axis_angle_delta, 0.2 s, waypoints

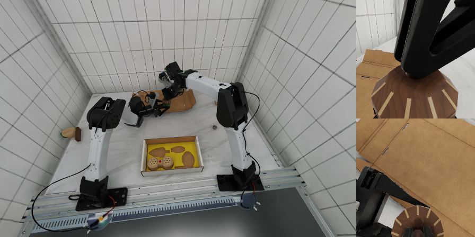R 471 -2 152, 46 40 -79, 60 -80 -6, 11. L 467 3 89, 28 -96 -1, -96 -28 3, 48. Camera -164 -1 675, 66 -7 -75, -11 -99 0

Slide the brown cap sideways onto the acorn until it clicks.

right position: -0.1 0.5 0.8; rotation: -0.61 0.37 0.70 1.3; gripper: 0.0
left position: -0.3 -0.3 1.1; rotation: -0.35 -0.75 -0.56 1.9; gripper: 3.7
